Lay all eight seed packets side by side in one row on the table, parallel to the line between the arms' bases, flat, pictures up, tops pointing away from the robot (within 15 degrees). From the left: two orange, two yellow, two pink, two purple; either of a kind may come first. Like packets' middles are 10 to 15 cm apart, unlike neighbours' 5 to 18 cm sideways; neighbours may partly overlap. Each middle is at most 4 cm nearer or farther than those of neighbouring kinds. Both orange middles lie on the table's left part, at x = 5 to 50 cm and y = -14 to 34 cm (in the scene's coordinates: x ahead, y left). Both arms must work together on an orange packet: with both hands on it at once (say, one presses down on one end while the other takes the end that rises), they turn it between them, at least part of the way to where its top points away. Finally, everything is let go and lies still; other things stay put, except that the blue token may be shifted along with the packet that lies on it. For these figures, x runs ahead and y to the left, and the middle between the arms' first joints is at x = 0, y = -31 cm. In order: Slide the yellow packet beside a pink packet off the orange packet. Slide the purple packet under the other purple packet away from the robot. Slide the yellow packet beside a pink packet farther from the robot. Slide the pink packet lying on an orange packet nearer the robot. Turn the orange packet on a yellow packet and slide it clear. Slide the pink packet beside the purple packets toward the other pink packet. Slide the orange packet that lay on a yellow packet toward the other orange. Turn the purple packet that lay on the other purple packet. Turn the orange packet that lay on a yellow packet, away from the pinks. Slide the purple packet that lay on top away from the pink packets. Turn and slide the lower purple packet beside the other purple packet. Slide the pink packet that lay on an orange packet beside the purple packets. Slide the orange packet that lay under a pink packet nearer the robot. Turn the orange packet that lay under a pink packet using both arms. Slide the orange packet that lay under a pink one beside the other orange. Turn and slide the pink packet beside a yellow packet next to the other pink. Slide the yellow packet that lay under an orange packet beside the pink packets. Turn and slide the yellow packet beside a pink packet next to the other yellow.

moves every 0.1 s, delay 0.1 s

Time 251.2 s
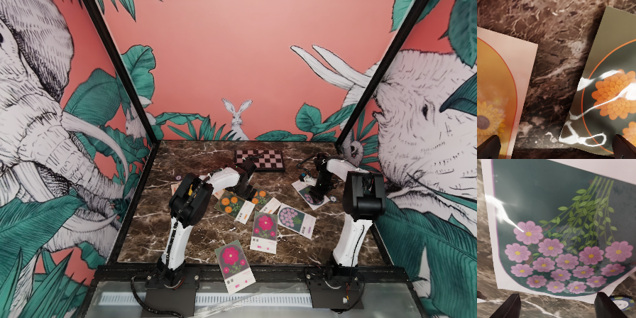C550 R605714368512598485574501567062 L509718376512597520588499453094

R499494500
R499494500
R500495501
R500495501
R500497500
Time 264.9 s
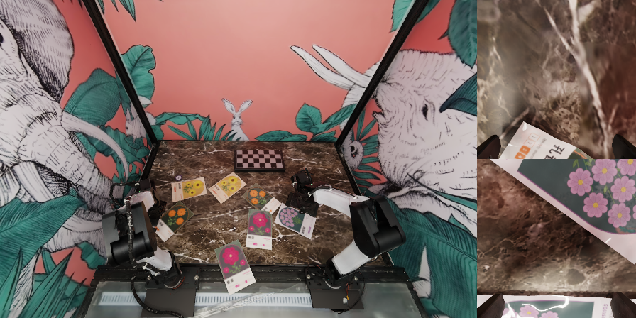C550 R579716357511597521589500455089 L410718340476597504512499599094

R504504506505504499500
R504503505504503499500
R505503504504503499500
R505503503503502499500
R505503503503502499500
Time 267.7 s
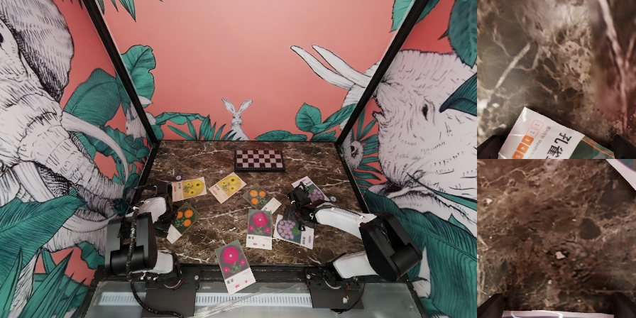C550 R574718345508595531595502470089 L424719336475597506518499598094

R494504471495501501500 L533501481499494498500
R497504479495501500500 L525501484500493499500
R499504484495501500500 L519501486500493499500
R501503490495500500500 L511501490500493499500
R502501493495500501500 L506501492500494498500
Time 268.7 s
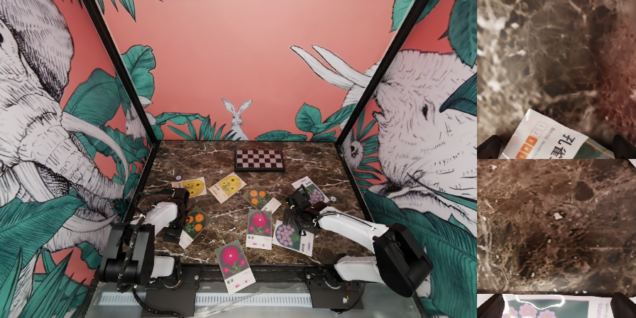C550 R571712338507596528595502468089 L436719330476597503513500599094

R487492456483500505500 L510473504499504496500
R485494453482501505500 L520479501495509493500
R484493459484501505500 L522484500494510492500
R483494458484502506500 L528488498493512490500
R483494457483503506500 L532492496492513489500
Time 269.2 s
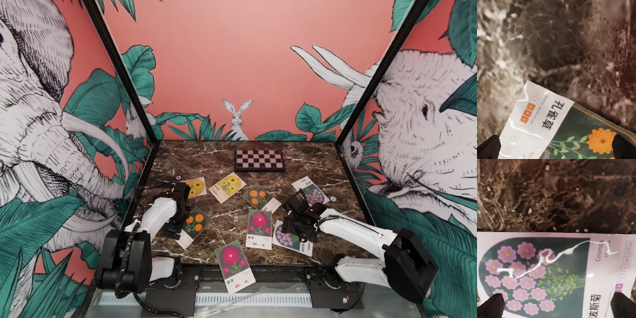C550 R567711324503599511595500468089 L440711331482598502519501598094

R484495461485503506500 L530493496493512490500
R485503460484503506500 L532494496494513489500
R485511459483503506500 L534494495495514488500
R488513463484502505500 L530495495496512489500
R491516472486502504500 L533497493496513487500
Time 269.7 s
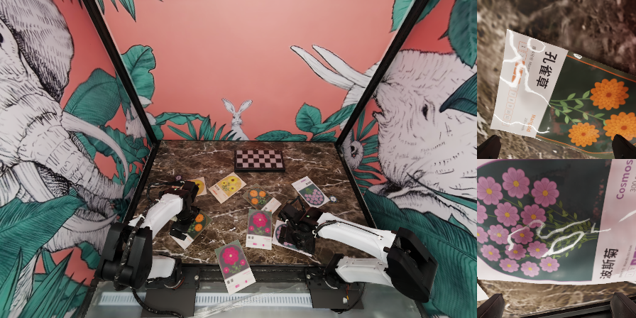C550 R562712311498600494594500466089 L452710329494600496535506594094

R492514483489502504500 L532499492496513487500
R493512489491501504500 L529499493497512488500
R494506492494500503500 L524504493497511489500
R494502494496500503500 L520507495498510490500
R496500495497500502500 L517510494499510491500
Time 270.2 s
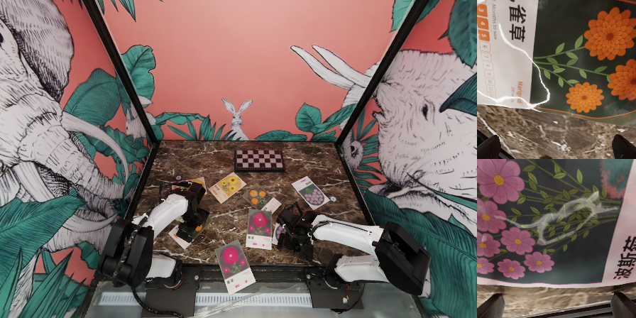C550 R561717306495599485593499464089 L462711325507599490548505588094

R498500495497499501500 L515509495499509492500
R499500494496499501500 L513507498500508493500
R500500494496499500500 L511505500501506494500
R500500494497499500500 L509506501501505494500
R501499496 L507506501501505494500
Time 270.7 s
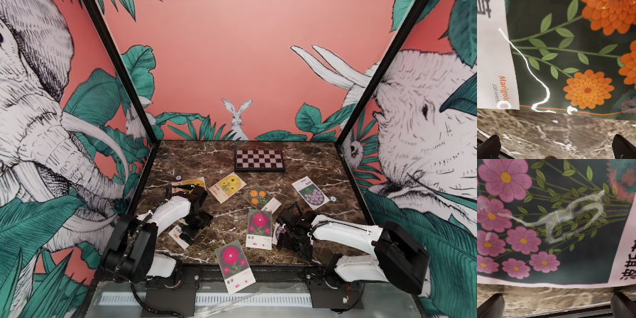C550 R560717306494599484593500464089 L465715323513598487555504584094

R501499497 L506507501501506494500
R502499498 L505507502501505495500
R501499498 L504504502501504496500
L503502503501502497500
L502500503501502498500
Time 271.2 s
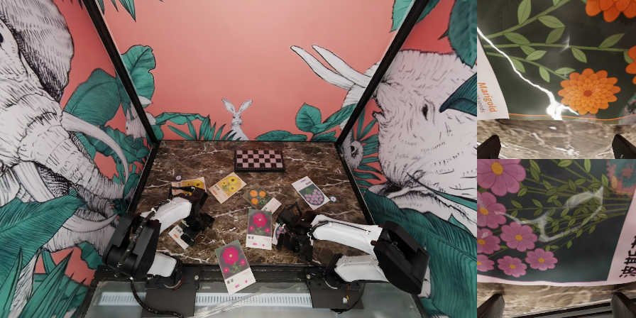C550 R560717305494598483593499463089 L467718323516598486559502580094

L502500502
L501499502
L501499502
L501499502
L501499502
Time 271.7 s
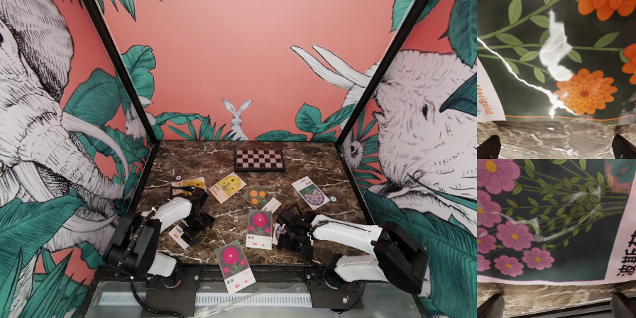C550 R560717305495598482593499463089 L467718323517598486560501580094

hold
hold
R498504501500501501500 L498504502
R496509500 L495509503
R498508505500503500500 L492508505500499500500
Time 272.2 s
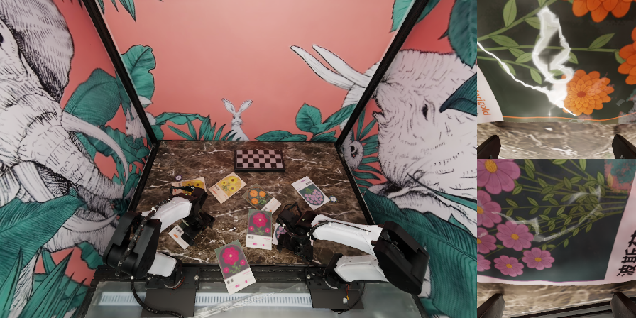C550 R560718305495598482593498463089 L467718324518597487560500580094

R500506509500504500500 L490506505500498501500
R502504514501509500500 L490502508500493501500
R502503518501514500500 L489501511500489501500
R502503521502520499500 L488501513499483502500
R502503523502524499500 L487501515500479502500
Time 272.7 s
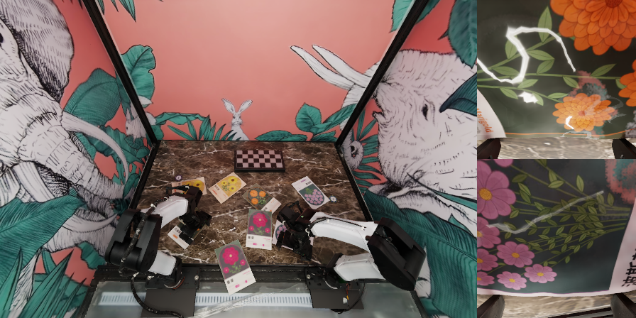C550 R560718307492598480590499456089 L464719326521597487554499584094

R502503523503526498500 L487501515500476503500
R503503524503527498500 L486501515500474503500
R504503524503528498500 L486501514499473503500
R505503525503529498500 L485501514499472503500
R507503524503529498500 L484501513500473503500
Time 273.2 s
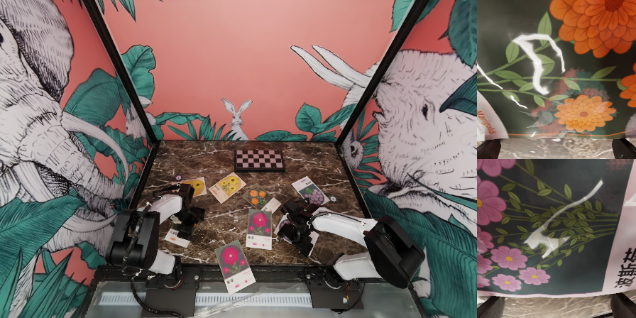C550 R561718314487598483573498432089 L460719331524597493529500596094

R508503524502529498500 L483501512500475503500
R509503523502529498500 L477501509501480503500
R510503522502529498500 L472501506501484502500
R512503520502528497500 L464501503501490502500
R513503519502529497500 L460501500500495502500
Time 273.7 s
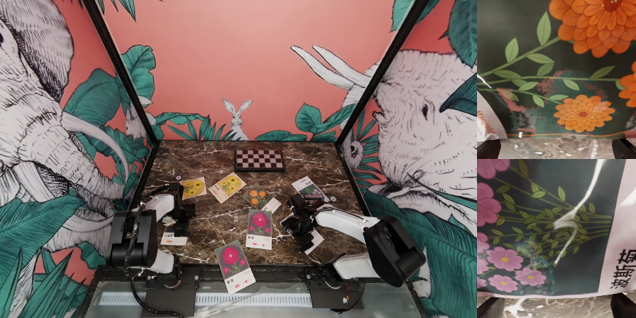C550 R564718320482598488547498412089 L452719335525597501502499600094

R514503518502529497500 L462501498
R516503517502529498500 L464501498499504503500
R517503515502527498500 L472501498499506503500
R518503513502526498500 L476501499500506504500
R525503509502520498500 L485501498500505503500
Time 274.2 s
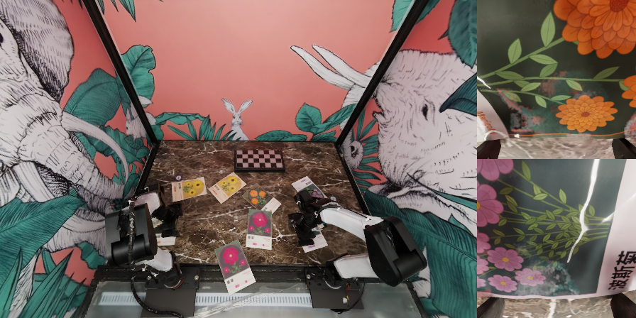C550 R568718327479598495513498401089 L438719336526597502496498600094

R532503507503515498500 L490501499499504503500
R540503504503509498500 L497500499499503503500
R544503502502504498500 L501498500499503503500
R546503500 L501485500499502503500
R546503497500496498500 L500471499499501503500
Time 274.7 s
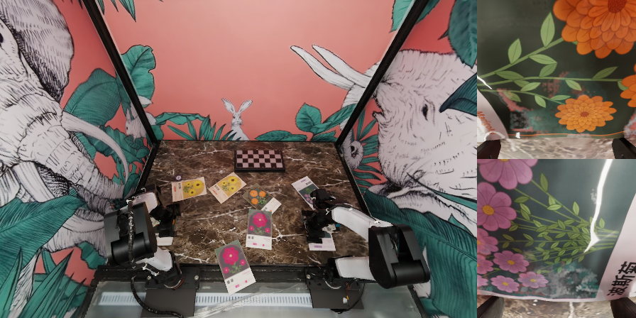C550 R581718330479598501495500400089 L437719335525597502498498600094

R544503496500494498500 L499472500499501503500
R544503496500493498500 L499480499
R545503498500493497500 L501493494497500502500
R547502500500493496500 L502498492497500501500
R548502501500493496500 L501498495
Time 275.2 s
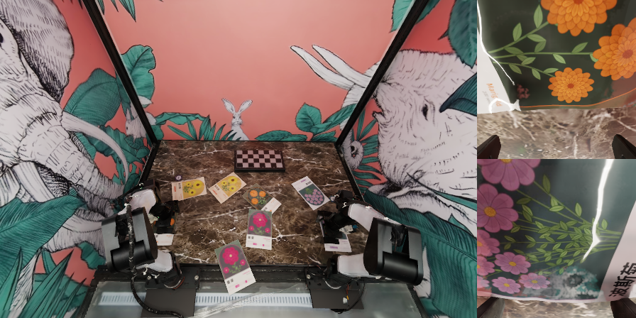C550 R599719330478597501493500400089 L436713337524597503499497600094

R549502502501493496500 L501498496
R549502501500494496500 L501498497
R548502501500495496500 L500498498
R541502502500498497500
R534502502501501497500
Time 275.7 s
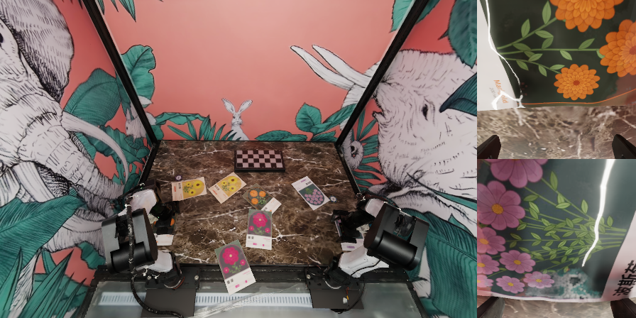C550 R618719331479598501494500400089 L437712335523597501500499600094

R526502501
R522502500
R517502501500499497500
R512502501500499497500
R505501501
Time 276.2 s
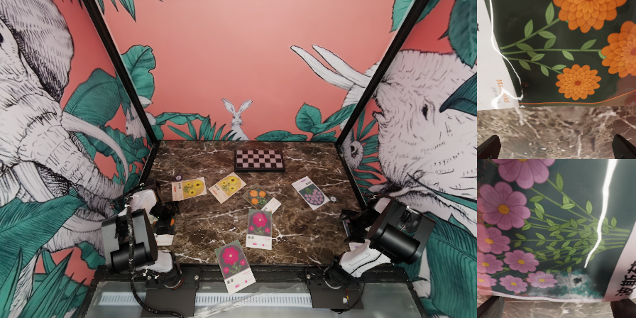C550 R624719331479598502493500400089 L437712335523597501499499600094

R501499501
R501486501
R502473500
R499469515501497495485
R496472529503493492485
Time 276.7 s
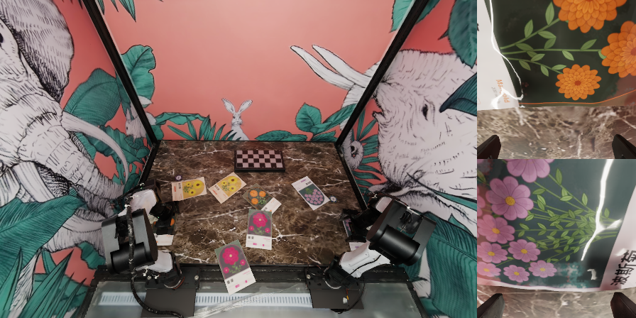C550 R625713332481598503494501400083 L437712335523597501499499600094

R492482534502492491491
R492491535502493491500
R495496537502495490500
R497500540502495490500
R498501545503494489500
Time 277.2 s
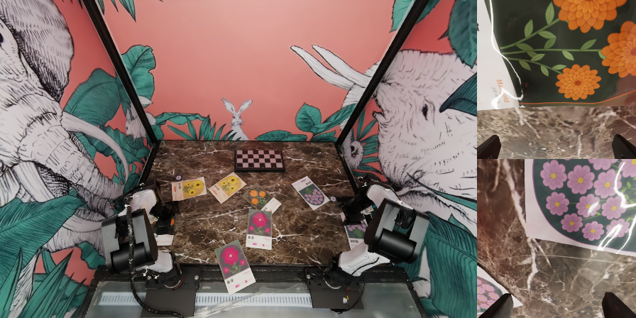C550 R620709345488599504508505400075 L437712335523597501499499600094

R500501548504494488500
R500500548505494487500
R500501549505494487500
R500501549505494487500
R501501549505494487500
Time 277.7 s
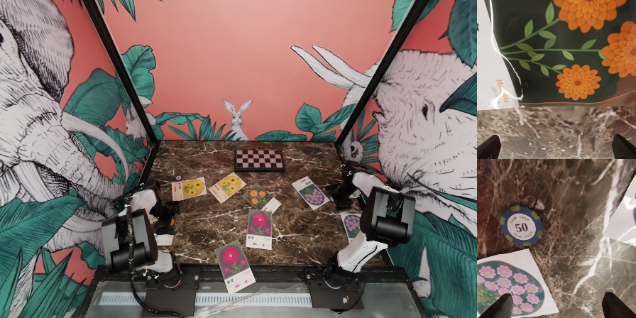C550 R616709361499600505522505403075 L437712335523597501499499600094

R500500549505494487500
R499500550504494487500
R499500549504494487500
R500505544503494488500
R501509535502494488500
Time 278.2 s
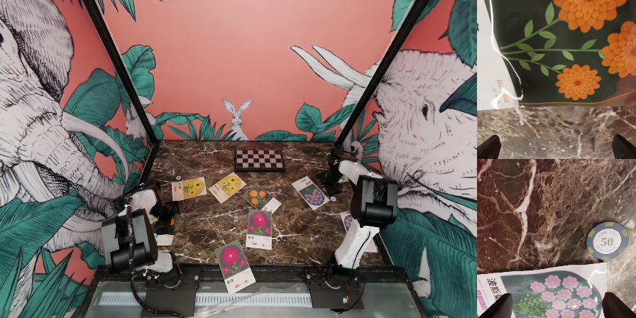C550 R613709380510599510534506406075 L437712335523597501499499600094

R502511529502495489500
R502510526502496490500
R503507525503496492500
R504504522503497493500
R504505518503498494500
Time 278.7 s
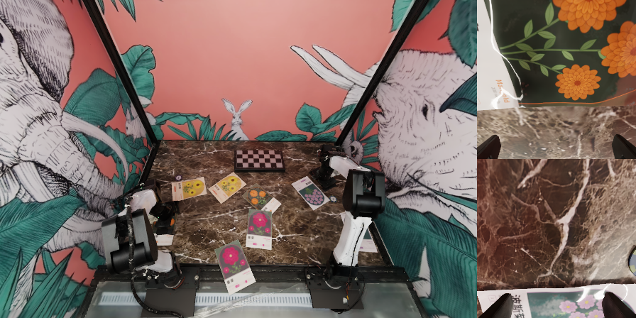C550 R611713389518598510541502409075 L437712335523597501499499600094

R503507514503498494500
R503510513503498494500
R503511512503497494500
R503512512503497494500
R503511510502498495500
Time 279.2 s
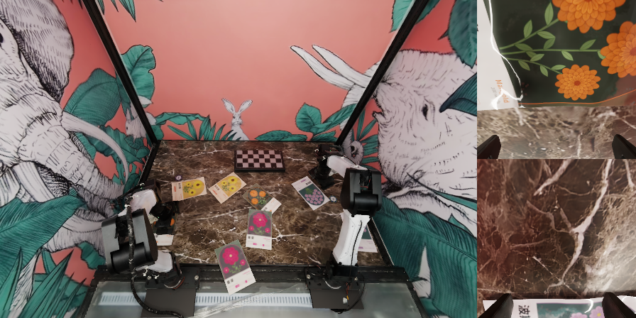C550 R611715392521597512544502410075 L437712335523597501499499600094

R503510508502499496500
R503508506501500496500
R503506505502500496500
R503506505502500497500
R502506505502500497500
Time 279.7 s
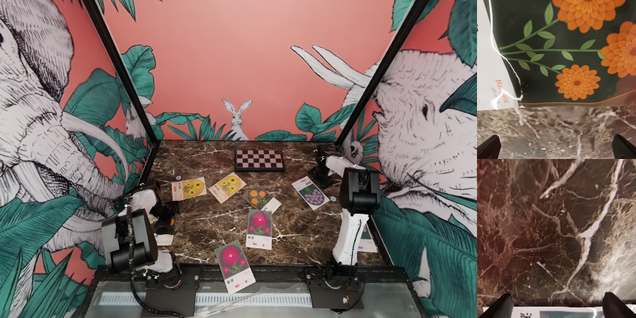C550 R611716392522597513545502411075 L437712335523597501499499600094

R502506503
R501506500
R501503499
hold
hold
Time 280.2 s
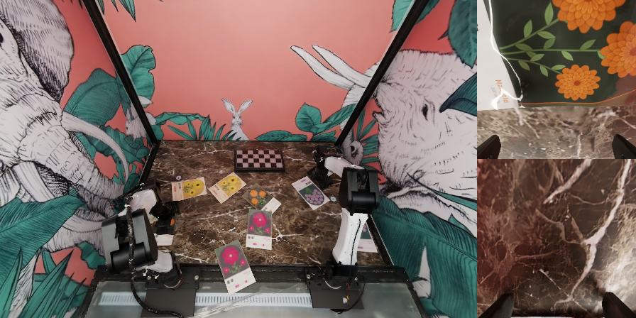C550 R612717393524596514545502411075 L437712335523597501499499600094

hold
hold
R502500495499500500508
R504500491499500500508
R504504492500500500505
R503505496
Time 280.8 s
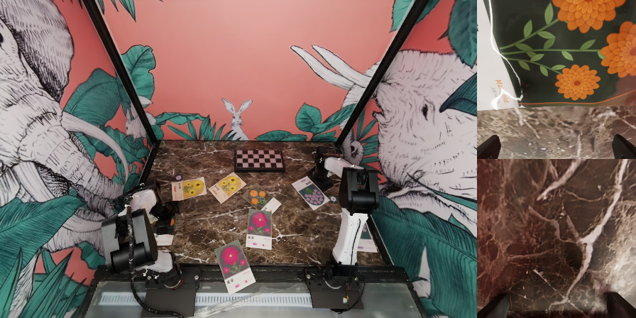C550 R612719392524596513545501411082 L437712335523597501499499600094

R497504495500499501500
R493504493499498501500
R487504491499492501500
R484503489498487502500
R479503488497481502500
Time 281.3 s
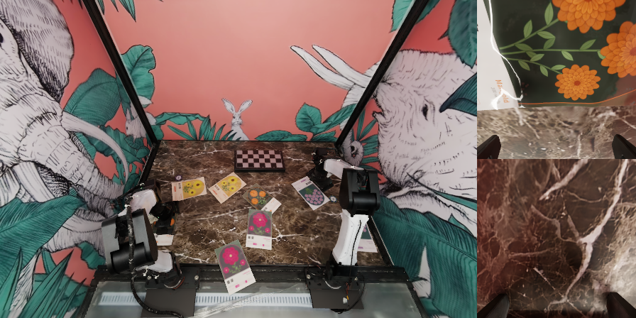C550 R612718392527595516549501413082 L437712335523597501499499600094

R475503488497477503500
R473503487497475504500
R471503485496472504500
R471503484496473505500
R471503482496475506500
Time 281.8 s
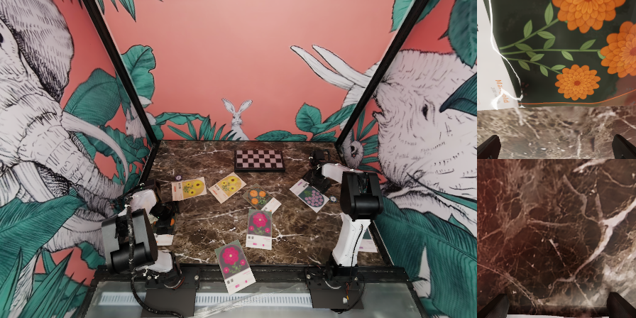C550 R606718389524594524570500429082 L437712335523597501499499600094

R469503472496482506500
R466503463496487505500
R464503456496492505500
R465503455496494505500
R468503458495493504500
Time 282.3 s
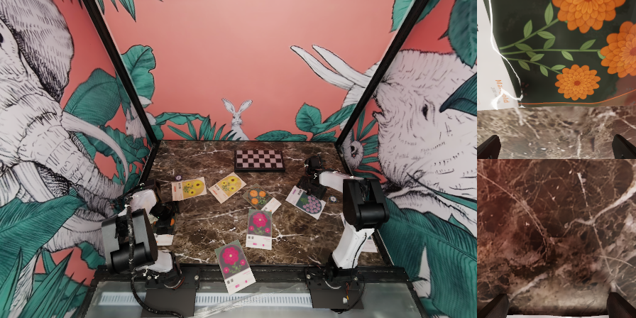C550 R597718380519594527581500441082 L437712335523597501499499600094

R471503460495492504500
R475503467495486503500
R478503471495482503500
R481503475495477503500
R481503475495474502500
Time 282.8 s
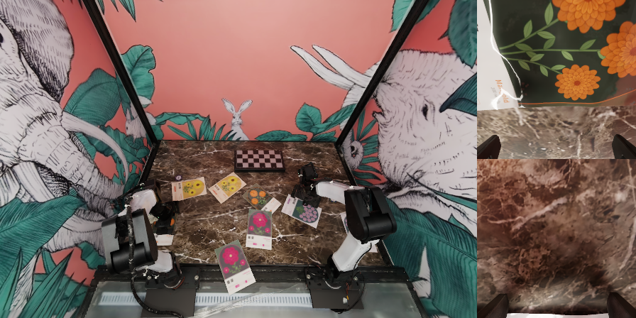C550 R587718370514595529589500455082 L437712335523597501499499600094

R481503474495472502500
R481503473495471502500
R482503472495470502500
R484503471495470502500
R485503470495469502500
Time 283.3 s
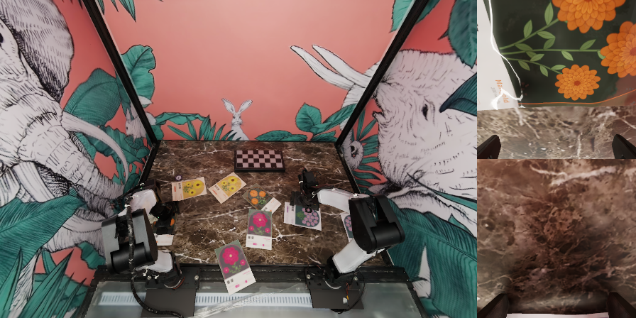C550 R583718364507595532598499481082 L437712335523597501499499600094

R486503470495469502500
R487503470495469502500
R488503469495469501500
R490503469495470501500
R492504467494470501500
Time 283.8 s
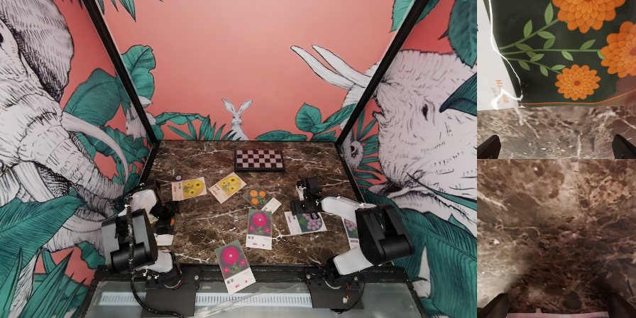C550 R580718357497595532599498515082 L437712335523597501499499600094

R495504467494470501500
R497504466494470501500
R499504464494470501500
R500504464493470501500
R501504463493470501500
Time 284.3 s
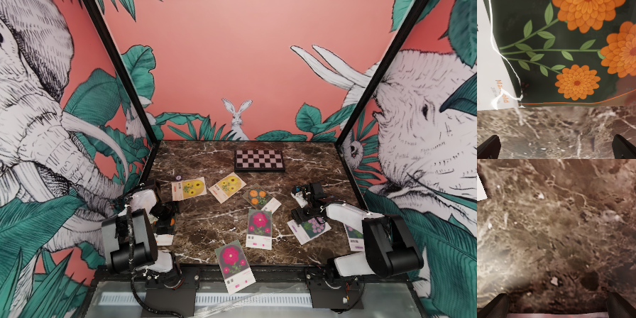C550 R579718350487595530587496549082 L437712335523597501499499600094

R502504464493470501500
R504504463493470501500
R505505462493470500500
R506505463493469500500
R507505462493469501500
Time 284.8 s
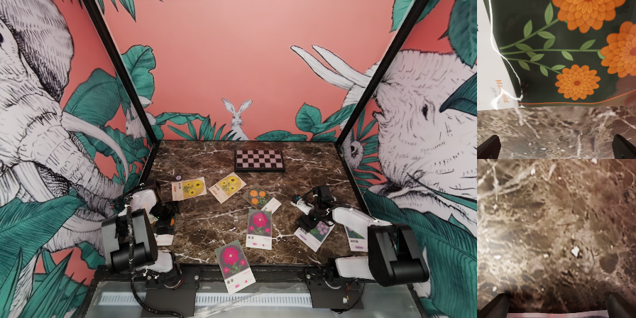C550 R582718344481595525569495572082 L437712335523597501499499600094

R509505462493469501500
R510505462493469501500
R510504463493469500500
R511504464493469499500
R513504465493470499500
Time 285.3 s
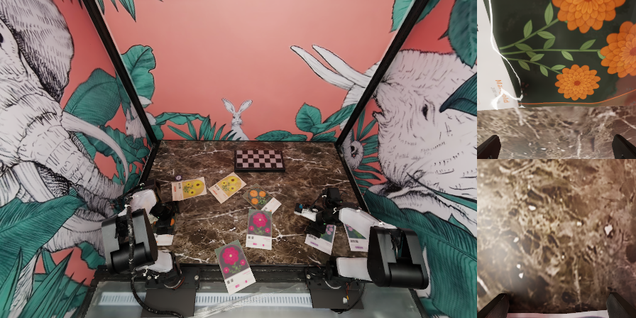C550 R586718338474595518542495591082 L437712335523597501499499600094

R515504466492471499500
R518505469492476499500
R520505472491480499500
R520504476492486499500
R520504480493490498500
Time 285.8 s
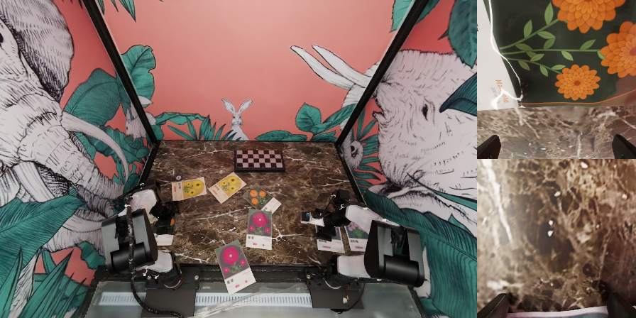C550 R592718333470595508518497598082 L437712335523597501499499600094

R514503483495492498500
R509503486496494498500
R502501488496495498500
R497500490496497498500
R498486490496498498500
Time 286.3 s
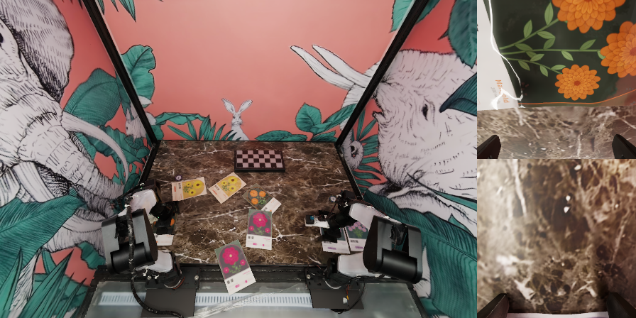C550 R595718331470595505511499599082 L437712335523597501499499600094

R499473490496499499500
R499474491497500500500
R497478495
R495487493498501503500
R494491493497501503500
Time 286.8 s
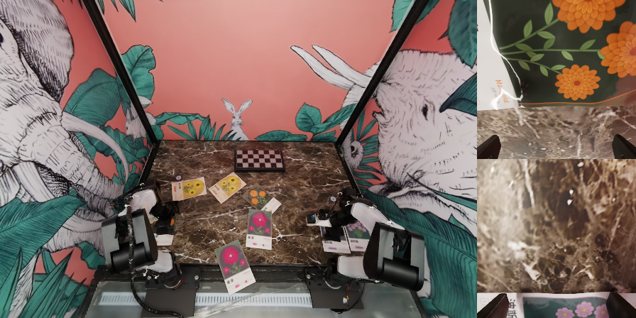C550 R597714330475597503510500600082 L437712335523597501499499600094

R494491495498501503500
R495491497499501503500
R495492499500500503500
R495494500501500503500
R496497500
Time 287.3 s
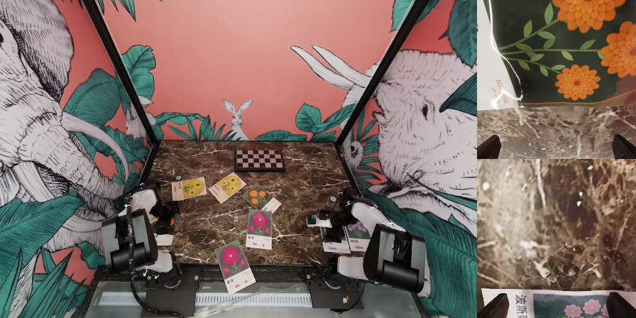C550 R596712328475597501510502600082 L437712335523597501499499600094

R497498500
R498499501
hold
hold
hold
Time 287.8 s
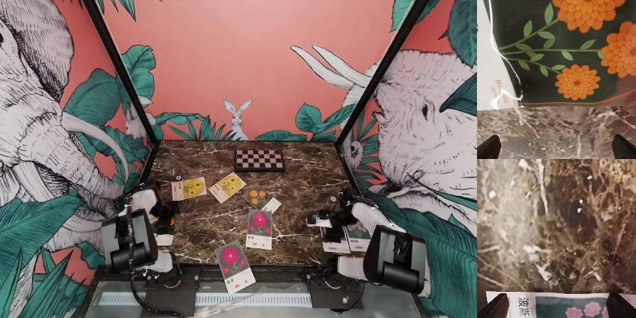C550 R595712328472596501510502600082 L437712335523597501499499600094

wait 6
R489495502500501500507
R477490502500501500507
R464490503
R458493501499504500500
R457497499497506501500
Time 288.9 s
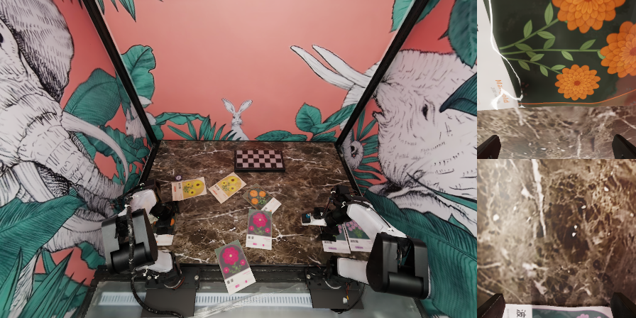C550 R587709330473596502505500600088 L437712335523597501499499600094

R457500501497508501500
R457501505499509501500
R456501507500509501500
R456502509500509500500
R456502511500509500500
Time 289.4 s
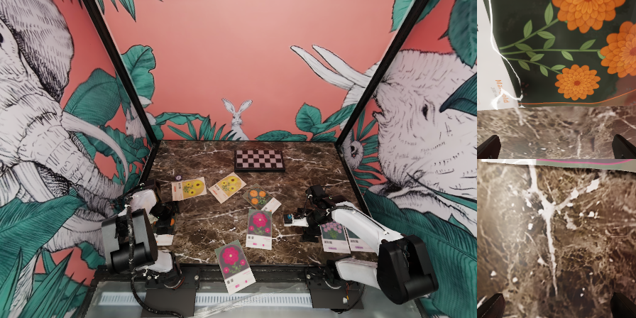C550 R567708328472596499505503600089 L437712335523597501499499600094

R457503512501509499500
R457503513502509499500
R456502513502509499500
R456502514502509499500
R455503514502508500500
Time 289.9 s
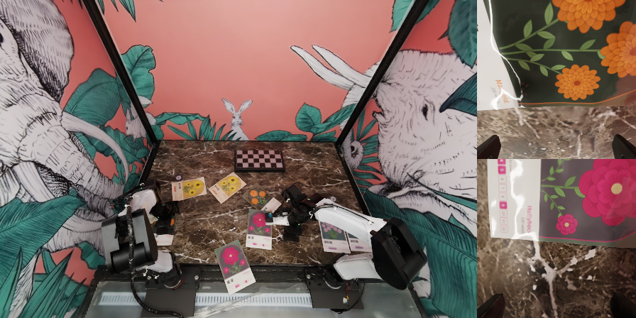C550 R551708328472596498507504600089 L437712335523597501499499600094

R455503513503507500500
R454504512503507500500
R454503512503506500500
R453503512503506500500
R454504512503506500500
